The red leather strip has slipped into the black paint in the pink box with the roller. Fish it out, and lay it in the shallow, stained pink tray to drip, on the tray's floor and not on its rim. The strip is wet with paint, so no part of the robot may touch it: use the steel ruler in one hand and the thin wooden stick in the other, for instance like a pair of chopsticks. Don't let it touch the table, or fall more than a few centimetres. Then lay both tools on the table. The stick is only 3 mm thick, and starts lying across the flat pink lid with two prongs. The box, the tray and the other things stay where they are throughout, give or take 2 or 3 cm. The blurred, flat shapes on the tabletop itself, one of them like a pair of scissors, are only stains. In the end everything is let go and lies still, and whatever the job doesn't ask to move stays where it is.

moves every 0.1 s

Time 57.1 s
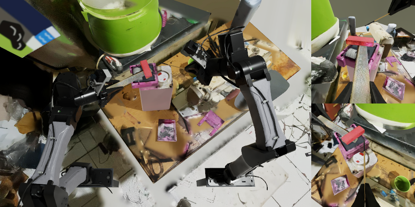C569 R526677351434567533543498590002 L467692343584527547549498413026

R503500493498497501499 L499489498506500498490
R503500493498497501499 L499488498506500498490
R503500493498497501499 L498488498507500499490
R503500493498497501499 L498488498507500499490
R503500493498497501499 L498488498507500499490
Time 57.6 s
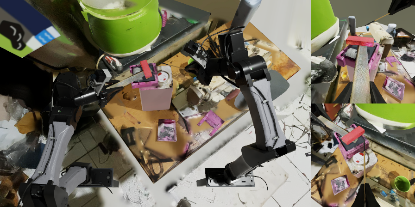C569 R526677351434567533543499590002 L467692343584527547549497413026

R509501490498497502499 L499486498507501499490
R514502487499498504499 L499484498507501499490
R524505481501499506499 L500480495507501499490
R531504473503499508499 L501476493507502498490
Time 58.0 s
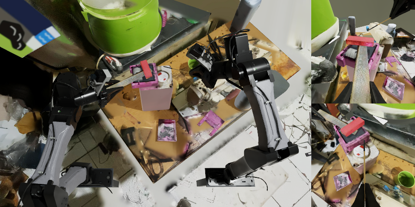C569 R532682349433568530544504590002 L467692343584527547549497413026

R526494476507498508499 L501475493507502498490
R522493476510497509499 L503473487507503499490
R520500474509495509499 L504473482507504499490
R523508472507496509499 L505474478507504499490
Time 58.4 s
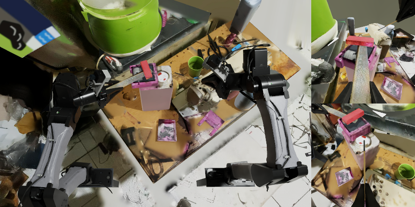C569 R542684341429562533546504589002 L467690341585526546548497412026

R521510470508495509499 L506478474507506499490
R517511467509494509499 L509482471506508499490
R515513465508493508499 L510486469506509499490
R512517466508493508499 L511493468505510499490
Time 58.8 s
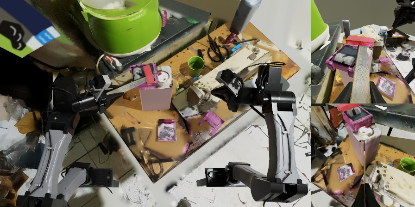C569 R550689333425556536545503589002 L469686334587524542543499410026

R509522465506492507499 L511499468505510499490
R506526463504491507499 L511506469503510499490
R503528464503491506499 L512513472502510500490
R500532464503491506499 L513516474503510500490
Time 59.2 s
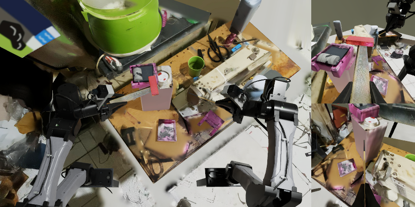C569 R555698326422551535541500591002 L473689326591524534535499406026

R498533464502491506499 L513518476503510499490
R495534465502490506499 L512521479504509499490
R492534467502490506499 L511519483506508498490
R490534468501490505499 L511517486509508498490
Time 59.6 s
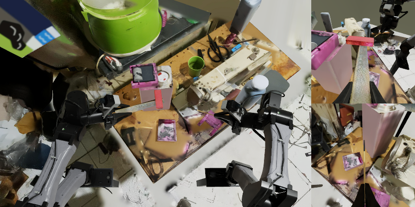C569 R555711318418550529534501594002 L476700320593527525528494404026

R487534469501490504499 L511517488510507497490
R485534471501489504499 L511517490510507497490
R484534473501489504499 L510517492510506497490
R482535476502488503499 L510516495511506497490
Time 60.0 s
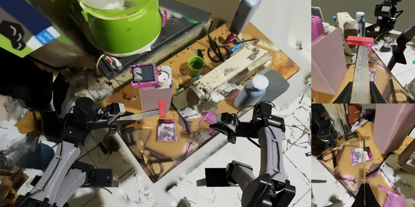C569 R553724310415549521525502597002 L479711316594527520522494403026

R479535478503487503499 L510518496510505497490
R478535479502487502499 L510520497510505497490
R478536481501486502499 L509522498509505497490
R477536483501485502499 L509523500509504497490
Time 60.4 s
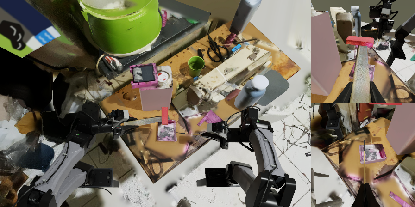C569 R547735305413549509510501599002 L482721314595527515517494402026

R477535484500486501499 L508520500509503496490
R476534485500485501499 L508521500510503496490
R476535486500485500499 L508522501511503496490
R479532488498488500499 L508518503510503496490
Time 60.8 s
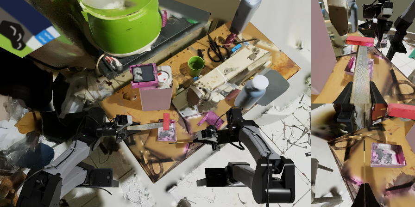C569 R539746300413549493491499600002 L483734312595527512514494401026

R480534487499488500499 L508520503510503496490
R482533489499489500499 L508518503511502496490
R486528489498491500499 L507513502511502496490
R490522491498494500499 L505508503512501496490
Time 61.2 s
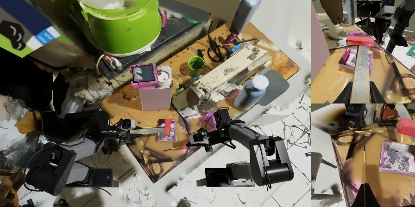C569 R534755299415549482479499598002 L485744311596528508511493401026

R493517492499496500499 L504504506512500496490
R494516489497497499499 L504506505511500497490
R496514487496497499499 L503504504510500497490
R498512488496498499499 L503501504510500498490
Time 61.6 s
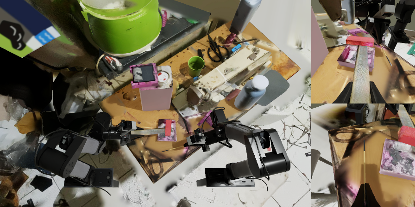C569 R531759299415549481475496597002 L486749312596527508510495401026

R499510488495499499499 L502500504509500499490
R500509487495499499499 L501501503508500501490
R500508486494499499499 L501504503507500502490
R501507486494499499499 L501504503506499502490
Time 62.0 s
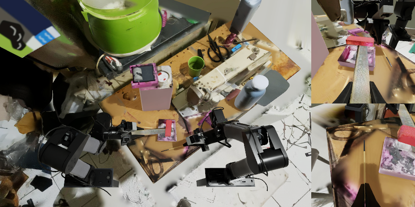C569 R531761300415549481475495597002 L486750312596527508509498400026

R501507485494499499499 L501505503504499504490
R501506485494499499499 L501506503504499507490
R501506485494499499499 L501504504503499507490
R501505484494499499499 L501500506504499506490
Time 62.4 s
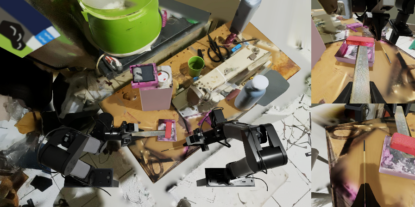C569 R531762300415549481475495597002 L486753311594533508509498400026

R501504484494499499499 L501498506505499504490
R501504484494499499499 L501497505504499503490
R501503484494499499499 L501496505504499501490
R501503484494499499499 L502494506505499500490
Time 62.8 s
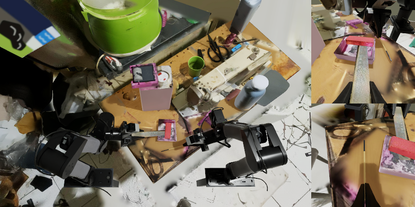C569 R531762300415549481475495597002 L486754311593536508509497400026

R501503484494499498499 L502492507506499499490
R501503484494499499499 L502492507506500499490
R501503484494499499499 L502492506506500499490
R501503485494500498499 L502492506506500499490
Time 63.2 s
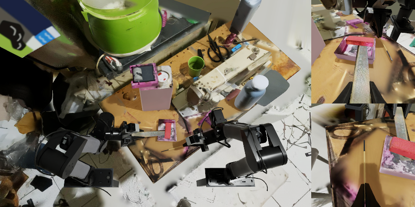C569 R531762300415549481475495597002 L486754311593536508509498400026

R501503485494500498499 L502492507505500499490
R501503485494500498499 L502492507505500499490
R502502486494500499499 L502492507505499499490
R502502486494499499499 L502492506505499499490
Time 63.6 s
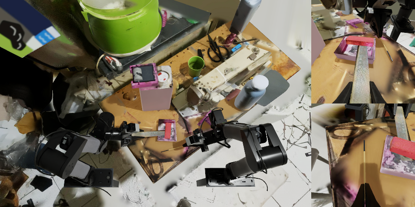C569 R531762299415549481475495597002 L486754311593537508509497400026

R502502486494499499499 L502492506505499499490
R502502486494499499499 L502492506505499499490
R502502486494500499499 L502491506505500499490
R502502486494500499499 L502491506505500499490
R502502486494499499499 L502492506505500499490
R502502486494499499499 L502494505504500499490
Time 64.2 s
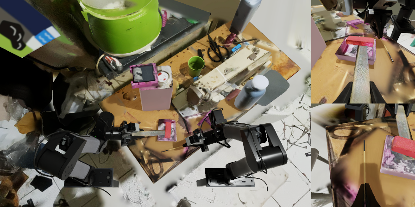C569 R531762299415549481475495597002 L486754311593536508509499400026

R502502486494499499499 L502494505504500499490
R502502486494500499499 L502494505504500499490
R502502486494500499499 L502494505504500499490
R502502486494499499499 L502494505504500499490
R502502486494499499499 L502495504504500499490
R502502486494499499499 L501496503503500499490
R502502486494499499499 L501496502
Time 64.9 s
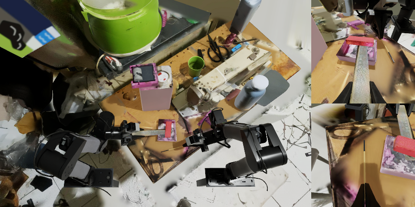C569 R531762299415549481475495597002 L486753312593536509509500400026

R502502486494500499499 L501496502
R502502486494500499499 L501496502
R502502486494499499499 L501497502
R502502486494499499499 L501497502
R502502486494499499499 L501497502
R502502486494500499499 L501497502
R502502486494499499499 L501497502
R502502486494499499499 L501497502
R502502486494499499499 L501497502
R502502486494499499499 L501498502502500501490
R502502486494500499499 L501499502
R502502486494500499499 L501503501501500505490
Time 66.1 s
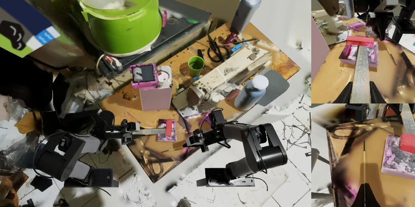C569 R531762299415549480475496597002 L487752313593535510509504400026

R501501488495500499499 L500508498498500508490
R501500491496499499499 L499511497496499510490
R501500492496499499499 L498513496495499511490
R500500492496500499499 L497515495494499511490
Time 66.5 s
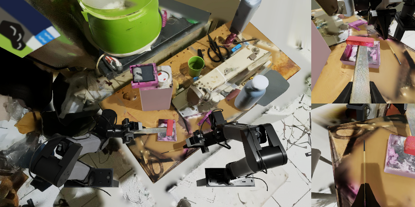C569 R531762298415549479475497597002 L488751314591540511508507401026

R500500493497500499499 L496515494493499510490
R500500493497500499499 L496513495494499507490
R500500493497500499499 L496511495494499505490
R500500493497500499499 L496509495495499504490
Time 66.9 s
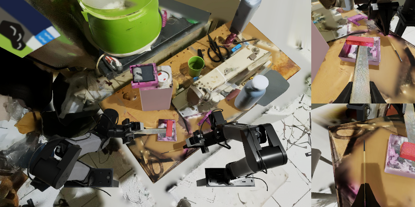C569 R531762298416549479475498597002 L488753314589545510509505401026

R500500493497500499499 L497508495496499503490
R501500493497500499499 L498507495496500503490
R501500494497500499499 L498506495496500502490
R500500495 L498506495496500502490
